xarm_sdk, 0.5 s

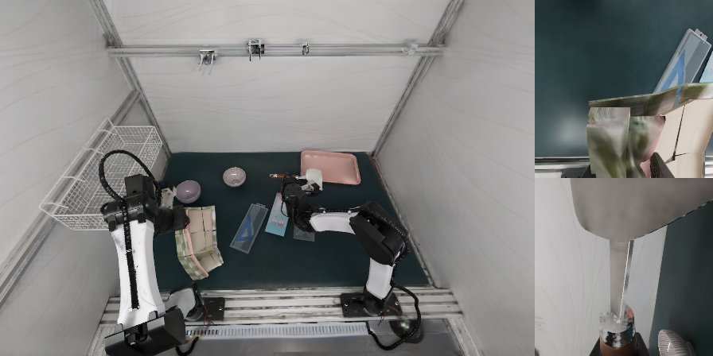R 444 -37 181, 99 5 -14, -14 0 -99, 18. L 203 325 254, 39 -15 -91, 10 -97 21, 34. Camera -136 63 877, 64 -2 -77, -2 -100 0
right.set_servo_cartesian([443.7, -36.9, 181.5, -98.1, 0.7, -87.0])
right.set_gripper_position(164)
left.set_servo_cartesian([202.7, 324.9, 254.1, 166.9, -21.3, 11.0])
left.set_gripper_position(314)

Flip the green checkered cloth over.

right.set_servo_cartesian([443.6, -37.1, 181.2, -98.1, 0.7, -87.0])
right.set_gripper_position(80)
left.set_servo_cartesian([205.3, 324.6, 256.4, 166.7, -22.5, 10.8])
left.set_gripper_position(255)
